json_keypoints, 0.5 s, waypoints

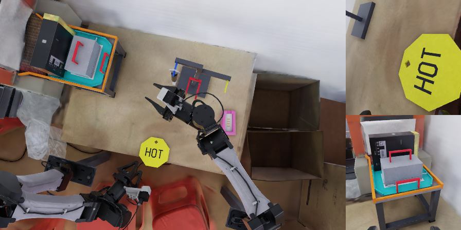R 381 117 302, 26 96 -10, 96 -26 0, 45. L 105 118 100, 76 -37 -53, -64 -32 -70, 58. Camera 290 26 1010, 6 2 -100, 28 -96 0
{"right": {"points": [349.3, 2.1, 314.4, 349.5, 125.8, 302.3, 411.8, 108.8, 302.2]}, "left": {"points": [13.5, 162.8, 163.9, 80.0, 105.7, 73.2, 129.8, 130.3, 127.6]}}

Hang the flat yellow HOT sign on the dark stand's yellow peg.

{"right": {"points": [348.8, 2.3, 314.1, 349.8, 125.9, 302.1, 411.3, 108.8, 301.8]}, "left": {"points": [-40.2, 149.0, 83.7, 59.4, 101.9, 22.0, 76.2, 102.4, 98.8]}}
